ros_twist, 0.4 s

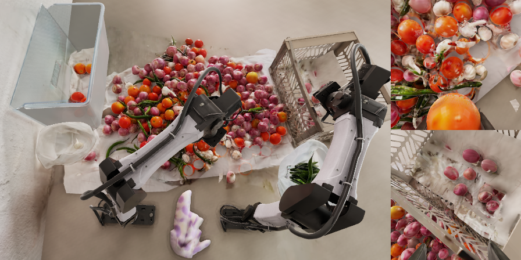R 400 -448 259, 56 -30 -77, -67 -71 -22, 57. L 274 -55 193, 14 -9 -99, -61 -79 -1, 40. Camera 53 -13 837, 34 0 -94, 4 -100 1

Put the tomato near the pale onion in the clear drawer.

right_twist: {linear: {x: 0.000, y: 0.000, z: 0.000}, angular: {x: 0.00, y: 0.00, z: 0.00}}
right_gripper: {position: 0.057}
left_twist: {linear: {x: 0.040, y: 0.102, z: 0.044}, angular: {x: -0.03, y: -0.04, z: 0.23}}
left_gripper: {position: 0.038}
